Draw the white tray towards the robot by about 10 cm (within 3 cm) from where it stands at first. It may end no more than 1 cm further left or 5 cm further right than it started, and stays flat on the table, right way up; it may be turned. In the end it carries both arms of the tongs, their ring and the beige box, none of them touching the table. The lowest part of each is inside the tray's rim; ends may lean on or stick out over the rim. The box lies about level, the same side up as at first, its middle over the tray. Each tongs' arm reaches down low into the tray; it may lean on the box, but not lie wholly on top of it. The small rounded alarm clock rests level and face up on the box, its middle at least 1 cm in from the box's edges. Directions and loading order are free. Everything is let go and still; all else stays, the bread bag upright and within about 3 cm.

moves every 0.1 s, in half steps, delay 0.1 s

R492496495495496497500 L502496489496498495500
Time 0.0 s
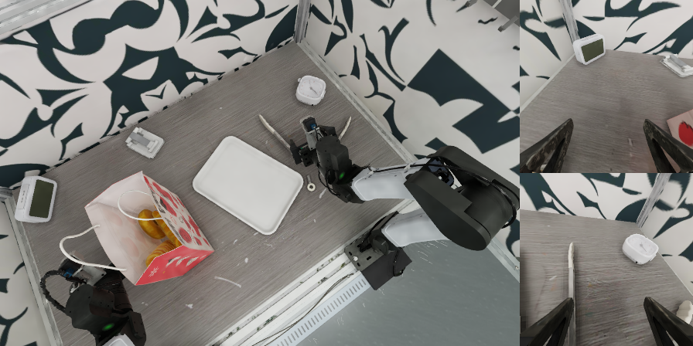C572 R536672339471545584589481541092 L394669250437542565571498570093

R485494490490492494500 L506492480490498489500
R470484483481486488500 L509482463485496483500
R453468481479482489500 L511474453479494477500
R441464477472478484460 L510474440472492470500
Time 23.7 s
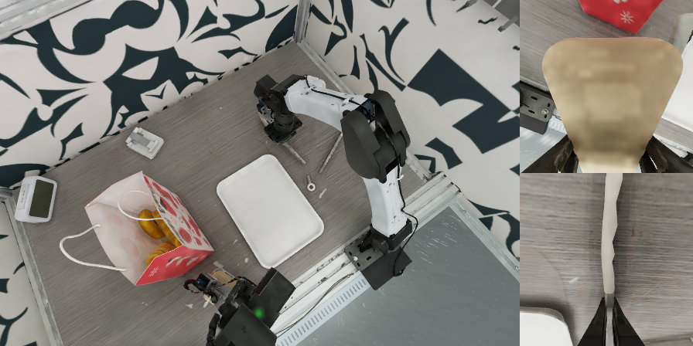C572 R519686340502600498577499564008 L490664225483598507555503584061

R499496502 L557508577498536492500
R499496502 L550506582498536492500
L538504589497532491500
L533504590497530491500
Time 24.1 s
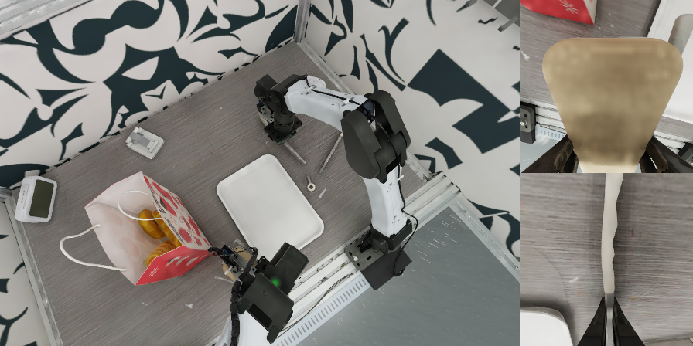C572 R519686340502600499577499564008 L498667236488599507568503573061

L524504589497528491500
L519504588497528491500
L513502587494524491500
L508500588494524491500
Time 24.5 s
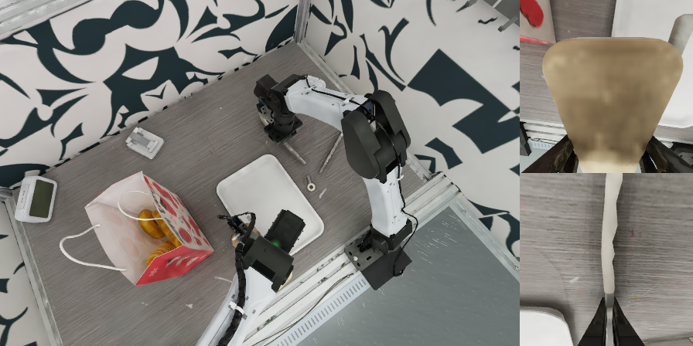C572 R519686340502600499577499564008 L501669250493600505576502565061

L503500585491522492500
L495502578490520494500
L494500546491516496500
L494514527491512499500
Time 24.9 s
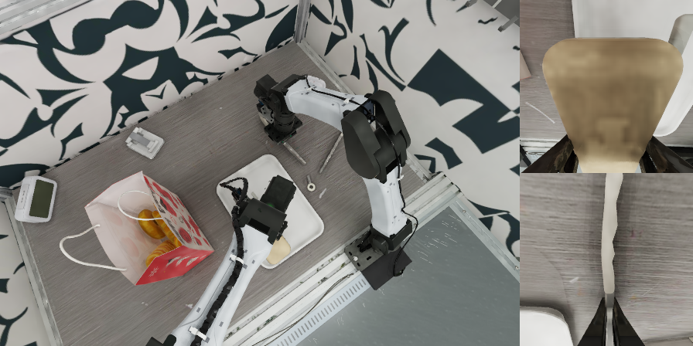C572 R519686340502600499577499564008 L502671266498600503581500559061

L497524515491510499500
L500530519494508498500
L498532518497506498500
L500524514
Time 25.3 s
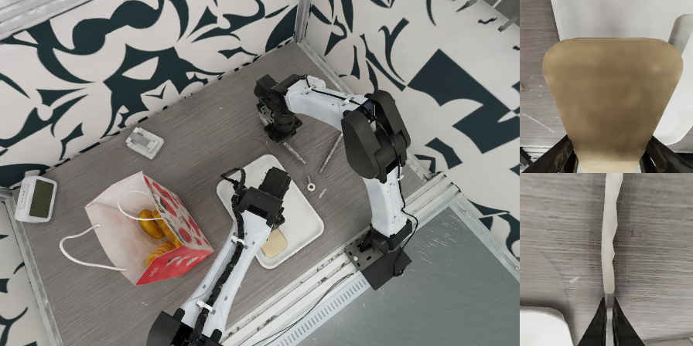C572 R519686340502600499577499564008 L501676269498600498583503555061

L504518512
L505520508
L502524501
L500526500
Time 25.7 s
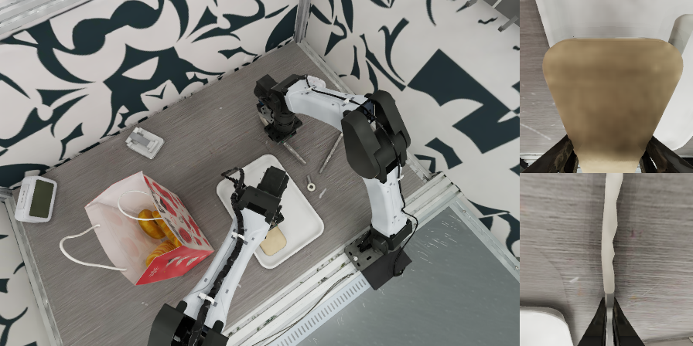C572 R519686340502600499577499564008 L501678270500600499584501554061

L500526500
L500524500
L500518500
L500510500
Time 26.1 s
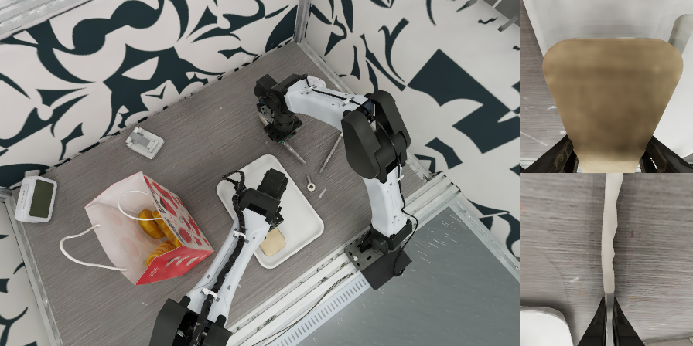C572 R518686340502600499577499564008 L501682270500600498584501554061

L501506503
L500504500
L500504500
L500504500
L500504500
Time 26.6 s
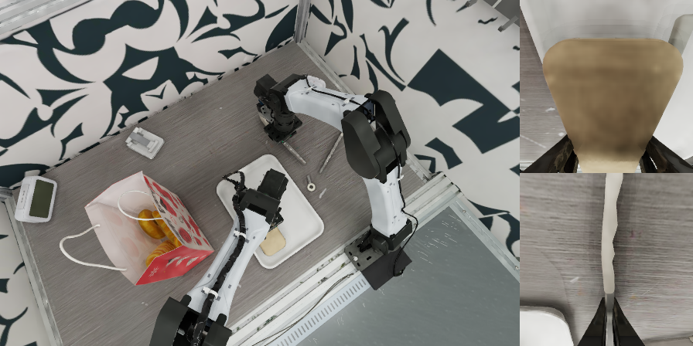C572 R519686340502600499577499564008 L501682270500600499584501554061

hold
hold
hold
hold
R500482500 L501498503500500500523
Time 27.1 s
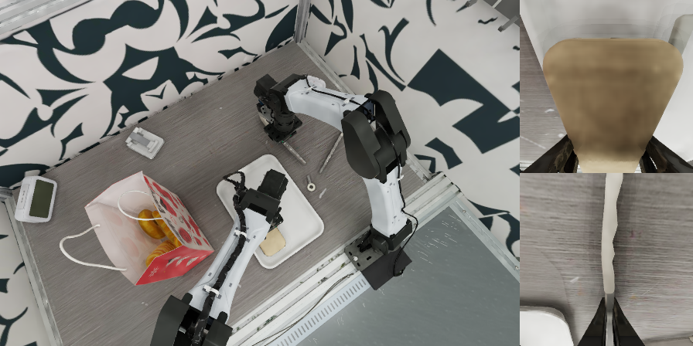C572 R519686340502600499577499564008 L501683270499600498584502554061

R500464500 L501498503500500500523
R500440486 L501498503502500501514
R499424471500502500500
R503444469
